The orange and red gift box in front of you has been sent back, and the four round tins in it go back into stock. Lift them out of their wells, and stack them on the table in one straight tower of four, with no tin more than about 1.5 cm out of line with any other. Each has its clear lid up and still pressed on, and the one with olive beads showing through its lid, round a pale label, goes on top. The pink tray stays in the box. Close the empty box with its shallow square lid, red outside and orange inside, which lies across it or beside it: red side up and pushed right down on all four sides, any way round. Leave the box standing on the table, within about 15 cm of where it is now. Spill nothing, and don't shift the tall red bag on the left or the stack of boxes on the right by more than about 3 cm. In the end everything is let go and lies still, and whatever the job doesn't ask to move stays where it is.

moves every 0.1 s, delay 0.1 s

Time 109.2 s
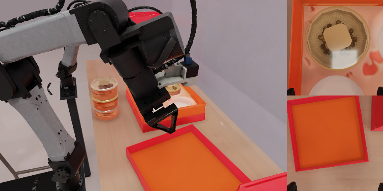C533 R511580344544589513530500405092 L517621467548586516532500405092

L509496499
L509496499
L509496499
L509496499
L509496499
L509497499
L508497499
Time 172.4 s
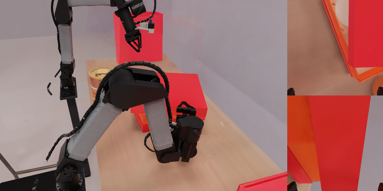C533 R536625403509502600502400501092 L499597494538591481492483402092

R497483485502505507500 L530507475494508499500
R496484489503506510500 L531506473494508499500
R496483489504508512500 L538506469494510499500
R500482490504508509500 L528508472495509500500
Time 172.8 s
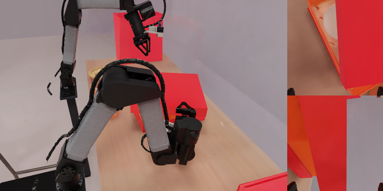C533 R534623400511501599509400500092 L509599488537589474485479404092

R501480491505510510500 L525512473495509501500
R501479491506512512500 L525514473495509501500
R501480491506514514500 L529514470495510500500
R501477490508516517500 L524525471495510501500
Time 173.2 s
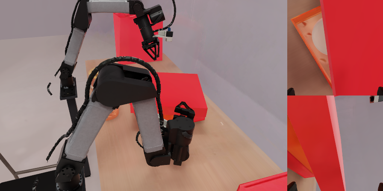C533 R532621398518500598520402496092 L519603481535588469478475406092

R502476488509518519500 L518533474496508502500
R501475487510520521500 L512530481497506501500
R501476487510521522500 L509525486498504499500
R501476487510521523500 L505518489498504499500
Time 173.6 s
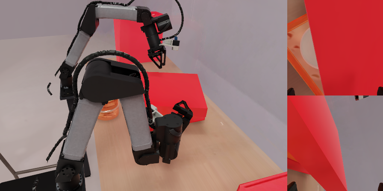C533 R529616396532499595536408487092 L523612476532588465475472407092

R502479487511521524500 L503511491498503499500
R501483488511521526500 L503504492498503499500
R500487488511521527500 L501504492498503500500
R499488488511521528500 L500505492499503500500
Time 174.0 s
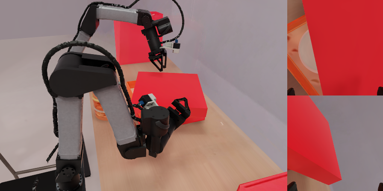C533 R527609393548500588549417473092 L524613476533588465474472407092

R499490487511521528500 L500505493499503500500
R499494488511521529500 L500505493499503501500
R499498489511521530500 L499505493499503501500
R499504494511521531500 L499506493499503501500
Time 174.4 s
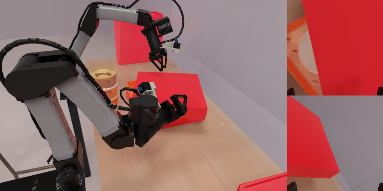C533 R525603392561504579559431458092 L524613476533587465474472407092

R499508498511522531500 L499506493499503501500
R500511502511522531500 L499506493499503501500
R502510503510524529500 L499505493499503501500
R504504503511525527500 L499505493499503501500
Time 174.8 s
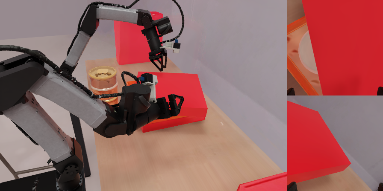C533 R521606397569520569570455444092 L524613476533587465474472408092

R505497503511525524500 L499505493499503501500
R505493501512526523500 L499505494
R504493501512526523500 L499505494
R502493502512526523500 L499506494
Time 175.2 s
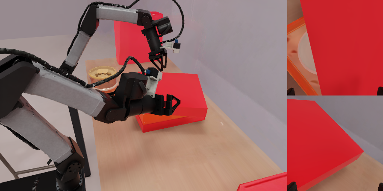C533 R520606402574534558567475430092 L524613476533587464473472408092

R501493502512526522500 L499505494
R501494502512526522500 L499505495
R501497502511526523500 L499505496
R500498503511526523500 L499505497
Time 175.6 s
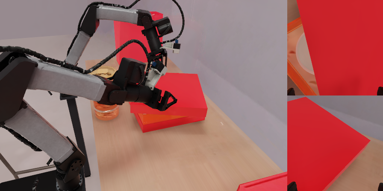C533 R519605406574548548557494418092 L524613475533587464472472408092

R498497504511526522500 L499505497
R497497504511526522500 L499505497
R497497504511526522500 L499505497
R499497499509521515500 L499505497
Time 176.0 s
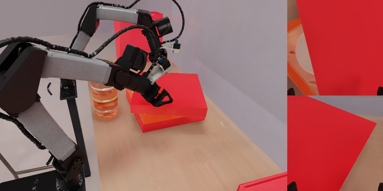C533 R518605411569561538540511409092 L524614475532587463472472408092

R498496499508519513500 L499504498
R497496499507518512500 L500502499
R499493504508517511500
R501491502507514507500
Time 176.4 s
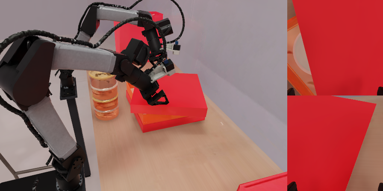C533 R517606412565569533528518406092 L524615474531587463472471408092

R501494500506513506500
R501495501506513506500
R502495504506513507500
R502495505506512506500
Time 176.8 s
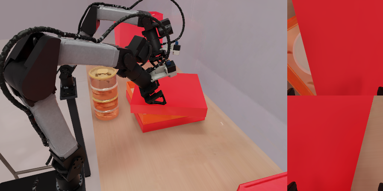C533 R516608413561574529518522404092 L524615474531587463472471408092

R502493503506509503500
R501492502505507501500
R502490501504505499500
R503489502504505498500
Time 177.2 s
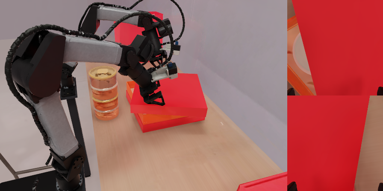C533 R516609413558577527512524404092 L524615474531587463472471408092

R503489503504504498500
R504488503504504497500
R504488503504504497500
R504488503504504497500
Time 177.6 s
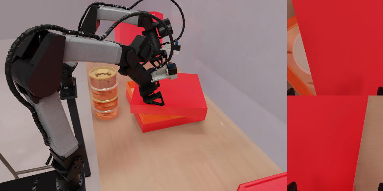C533 R516609413558577527512524404092 L524615474531587463472471408092

R504488503504504497500
R504489503504504497500
R504488503504504497500
R504488503504504497500
R505488503504504497500
R505489503504504497500
R505488503504504497500
R505488503504503497500
R505488503504503497500
R505488503504504497500
R505488502504504497500
R505488502504504497500
R505488502504504497500
R505488502504504497500
R505488502504504497500
R504489502503503497500
R503492501502502497500
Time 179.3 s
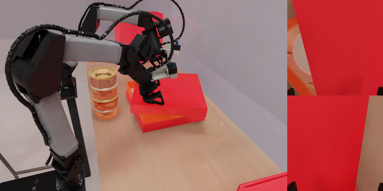C533 R516607414559576527510527404092 L524615474532587463472471408092

R503494500501502497500
R504502501501502499500
R505507503502503499500
R506511504502503500500
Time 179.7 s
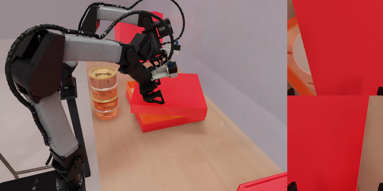C533 R517607415559576528509528404092 L524615474532587463472471408092

R506513503
R504514502
R503514500
R503515499
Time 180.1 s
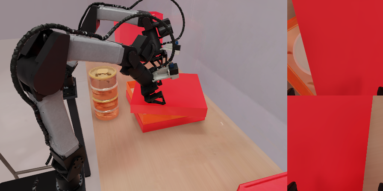C533 R518609416560575528508529405092 L524615474532587463472471408092

R503516499
R504517499
R503514498
R502511497
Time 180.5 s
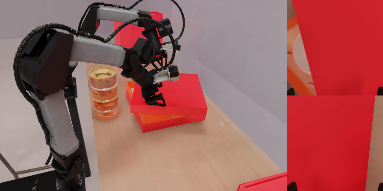C533 R518612417560575528508529405092 L524615474532587463472471408092

R502508496
R501508496
R501508496
R500509496
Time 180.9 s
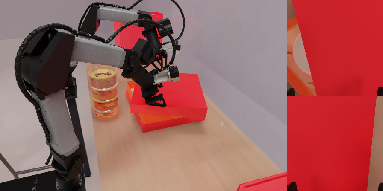C533 R519612417560575528508529405092 L524615474532587463472471408092

R501509495
R501509495
R501509495
R500508496
R500508496
R500507497
R501506497
R501505497
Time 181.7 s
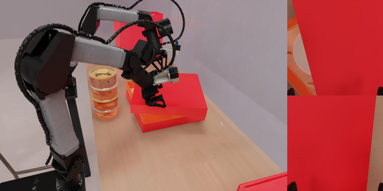C533 R518613417560575528508529405092 L524615474532587463472471408092

R500506497
R500506497
R500506497
R500505497
R500505497
R501505497
R501505497
R501505497
R500505497
R500505497
R500505497
R501504498
R501503498
R501503498
R500508498 L499505498
R500513498 L499509497
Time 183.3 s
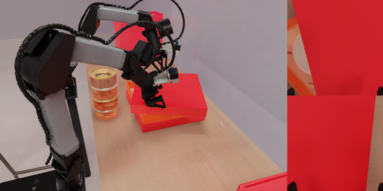C533 R518614417560575528508529405092 L524615474532587463471471409092

R501521499 L499518496
R502526501 L498525495
R502522507 L499522492
R503516511 L500514489
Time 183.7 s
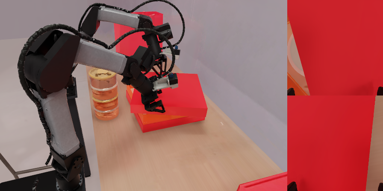C533 R518621417559576527507528404092 L523622472529588462471471409092

R503503518505499498500 L501504482497500498500
R501498520505498498500 L497502479496501499500
R499496521506497499500 L493501479496502501500
R499494521506496499500 L491501480495502502500
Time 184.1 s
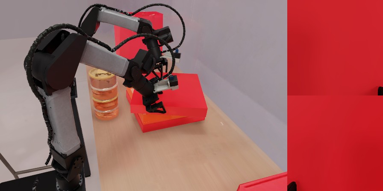C533 R519621419560575529507530405092 L524622469531586461469470410092

R499494522506496499500 L491501479495503502500
R499491524507495499500 L490500477495504502500
R499490526508495499500 L489500474494505502500
R498488529509494499500 L488499471493505502500
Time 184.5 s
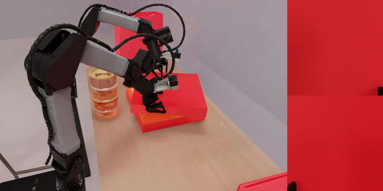C533 R519621420561575528507530405093 L525622469532586461470470410093

R498487531510493498500 L487499469493506502500
R498485534511492498500 L486498466492507502500
R497485535511492498500 L486498465492507503500
R497485535512492498500 L486498465492507503500
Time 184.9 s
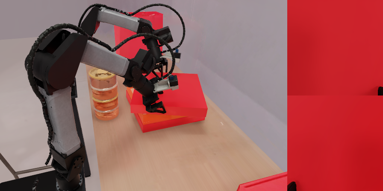C533 R520621420561575527506530405093 L525622469532586461470470409093

R497485535512492498500 L486498465492507503500
R497485535512492498500 L486498465492507503500
R497485535512491498500 L486498465492507503500
R497485535511491498500 L486498465492507503500
R497485535512491498500 L486498465492507503500
R497485535512492498500 L486498465492507503500
R497485535512492498500 L486498465492507503500
R497485535512492498500 L486498465492507503500
R497485535512491498500 L486498465492507503500
R498480535512491498500 L486493465492507502500
R498476535512492497500 L487488465491507502500
R498466536512492497500 L488477464491507501500
R499457536513492496500 L489466464491508500500
R499446536513492493500 L490455463491508497500
R499440535514492491500 L491448462490508494500
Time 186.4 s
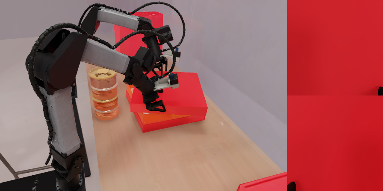C533 R520618420560575527505530405093 L525618470532587463471472409093

R499439533513489490500 L487449462489507494500
R499437533513487489500 L484446462488505493500
R502438535514482488500 L482444464489500492500
R505440537514477488500 L482443466489497491500
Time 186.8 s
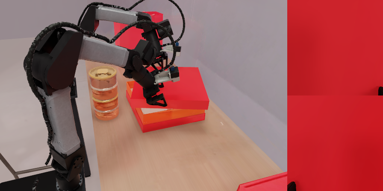C533 R520611421561574528510528405093 L524611470536586465475473407093

R507449537514473491500 L481451466490494493500
R509457538514470493500 L483459466490492494500
R508464539514469496500 L485467466491491497500
R506468542516468498500 L487471468493490499500
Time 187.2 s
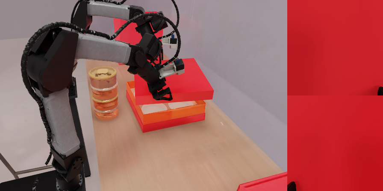C533 R525607421556574538524530408094 L520606470541587471489474404093

R503475545517469500500 L490477471494491500500
R499480546517470501500 L490482471495492500500
R494476545517474499500 L493480472494496498500
R492475544517477497500 L497480472493498495500
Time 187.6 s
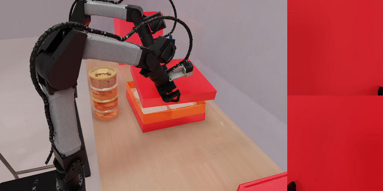C533 R528610422546576546532534412094 L517608470538590479502477403093

R491474542517479495500 L500481471492501494500
R492475542517480495500 L502482471492502492500
R491476542517480495500 L502484471492503492500
R490477541517481496500 L502486470492504492500
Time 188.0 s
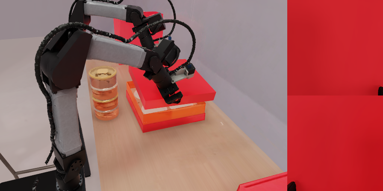C533 R529613423542577548536535413094 L515610470536592482507478403093

R491477540517483495500 L504485470491505491500
R490476540517484495500 L505484470492505490500
R490473540517484494500 L505481470492506490500
R490471540518484494500 L506479470492506490500
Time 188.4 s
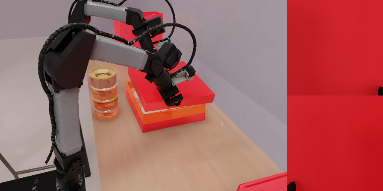C533 R529615423541577548536535414094 L515612470535592482509478403093

R490470540518484494500 L506477471492506489500
R490469539517484495500 L506477470492506489500
R489469539517484495500 L506477470492506490500
R489469539517485495500 L506477470492506490500
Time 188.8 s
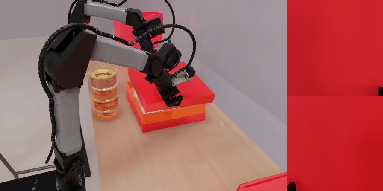C533 R529615423542577549537535414094 L515612470535592482509478403093

R489469539517485495500 L506477470492506490500
R489469539517485495500 L506476470492506490500
R490471540517485495500 L506479471491506490500
R490473540517485496500 L506481471491506491500
R491478541517485497500 L507485472491507492500
R491481542517485497500 L507487472491507492500
R491481542516485497500 L507489471491507492500
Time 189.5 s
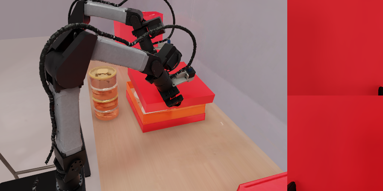C533 R529616424541577549537535414094 L515613470535592483509479403093

R490483541516485498500 L507491471490507493500
R490483540516486498500 L508491471489507493500
R490483540516486498500 L509491471489507493500
R490483539515486498500 L510491470489507493500
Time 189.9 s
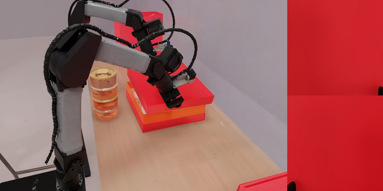C533 R530618425540577550537536415094 L514614471534593484510479403093

R489484539515486498500 L510492470489508493500
R489484538514487499500 L511493469488508493500
R488482537514487498500 L510492469488508493500
R488481536514487498500 L510491468488508492500
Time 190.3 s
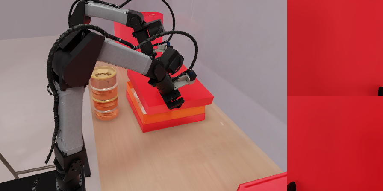C533 R530620425539577550537537415094 L514616472533593484511480403093

R488479536514487498500 L511489468488508492500
R488478536514487498500 L511488468488508492500
R488477536515487497500 L511487468488508492500
R488477536515487497500 L511487468488508492500
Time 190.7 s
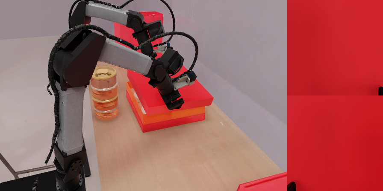C533 R530620425539577550537537415094 L514616472533593484511480403093

R488477536515487497500 L511487468488508492500
R488477536515487497500 L511486468488508492500
R485477537515488497500 L508487469488508492500
R482477537515488497500 L505487471488509492500
R476476539514489497500 L500487474488509492500
R471474541514490497500 L496486477489510492500
R469469543515491496500 L494481481489510491500
R470465543516492495500 L494476482489510489500
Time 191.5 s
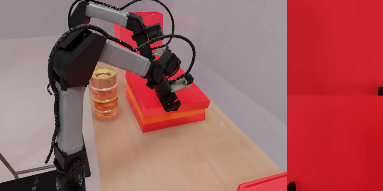C533 R526623426538579548535536413094 L511620473530594483510479403093

R472464541517491495500 L495475480489510490500
R476463540517490495500 L496475478489509490500
R480467538517490495500 L500478476489508491500
R482471537516489495500 L500483476489508491500
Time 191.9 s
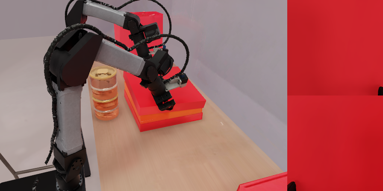C533 R523623428539579548534536413094 L508619475531594483508480402093

R482477536515489496500 L500489476489507492500
R482483535515489497500 L499494476489507493500
R482488535514489497500 L500497477489506493500
R482492534514489498500 L500499478489506493500
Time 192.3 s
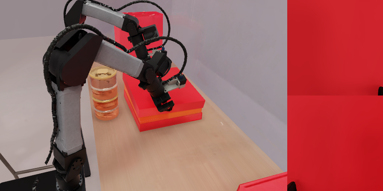C533 R522626428540578548534536413094 L507623475530594483507480402093

R482493534513490497500 L501499478488506491500
R484494533511490496500 L502498478488506489500
R484496533510490495500 L502498479487506488500
R484498532509490496500 L502497478487506488500
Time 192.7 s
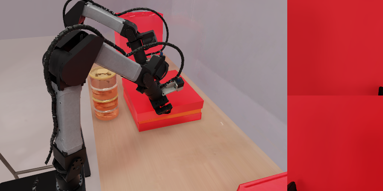C533 R521629428543577547535534413094 L506629475534592480506477403093

R484497531509489497500 L502494478488506490500
R483498531508489498500 L502494478489506491500
R483499530508489498500 L501494478490506492500
R482501530508489498500 L501496478490506492500
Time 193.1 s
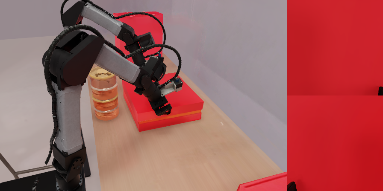C533 R521629428547576546536531412094 L506631475538590478506474404094

R482503530508488499500 L501498479490506493500
R481505529507488500500 L500501479490506494500
R481506529507488500500 L500504479490506494500
R480505528507488501500 L500504479490506495500
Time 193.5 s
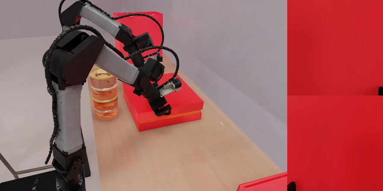C533 R522630428549575545536530412094 L506631475542588478505473404094

R480504528507488501500 L499504478490507496500
R479504528506488502500 L499504478491507498500
R479505528506488503500 L498504478491507498500
R479505527506488503500 L498504478491507498500
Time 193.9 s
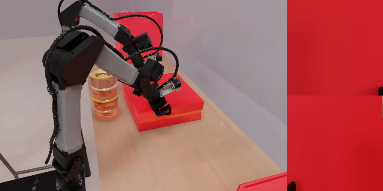C533 R522630428550574546536530412094 L506631475543587477505473404094

R479504527506488503500 L498504478491507498500
R479504527506488503500 L498503478491507498500
R479505527506487503500 L498504478491507499500
R479505527506487503500 L498504478491507499500
R479504528506487503500 L498503478491507499500
R479504528506487503500 L498503477491507499500
R481507522504489503500 L498505483493506499500
R484510517503491503500 L497507488494504500500
R488513509500493502500 L496509497496502500500
R492516500498496502500 L495511506499500501500
R493512499498495502500 L495507507499499502500
R494508497497495503500 L495502508
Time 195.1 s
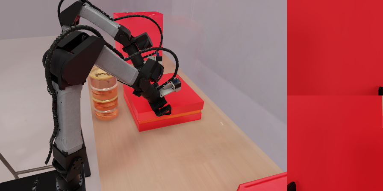C533 R522630428550573546536530412094 L507631476544586476504471404093

R495503496497494503500 L495497508501498502500
R496498496497494503500 L495493508501498502500
R497494496497493503500 L496488509501497502500
R498489495497494502500 L498484510501497501500
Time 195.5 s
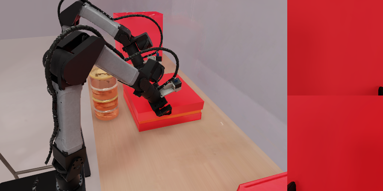C533 R522630428547575547539530413094 L506630476542588476505471404093

R499487495498495501500 L500482510501497499500
R500485496499496501500 L499484510501497499500
R499479496500497500500 L497481509501497499500
R498473496 L497476509501497499500
